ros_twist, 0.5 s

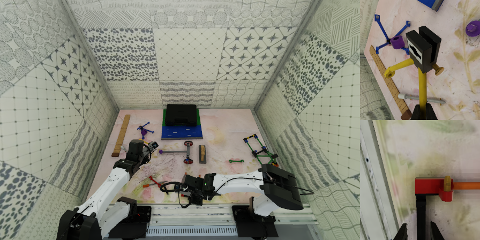R 76 0 30, 1 28 -96, 98 -17 -4, 25. L 295 281 129, 70 9 -71, -58 -52 -63, 7. Camera -99 53 877, 64 0 -77, -1 -100 -1

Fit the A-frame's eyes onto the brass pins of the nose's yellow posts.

right_twist: {linear: {x: 0.001, y: 0.001, z: -0.001}, angular: {x: 0.00, y: 0.00, z: 0.00}}
right_gripper: {position: 0.025}
left_twist: {linear: {x: 0.000, y: 0.000, z: 0.001}, angular: {x: 0.00, y: 0.00, z: 0.00}}
left_gripper: {position: 0.000}
